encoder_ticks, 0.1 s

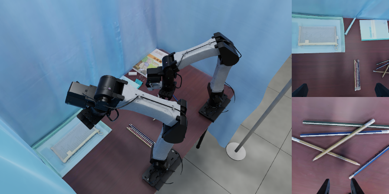R joints 43 91 64 -65 -1 24, 190 -49 91, -4 -2 -100, 32 -95 0, 33. L joints 35 80 106 -93 23 28, 250 322 336, 51 -12 -85, 0 -99 14, 94. Camera -185 528 1005, 41 -44 -80, -75 -66 -1
2540,3086,2777,1306,2040,2319,33,2444,2962,3251,986,2310,2367,94

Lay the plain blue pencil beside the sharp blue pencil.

2400,2997,2678,1342,2044,2496,32,2444,2962,3251,986,2310,2367,95
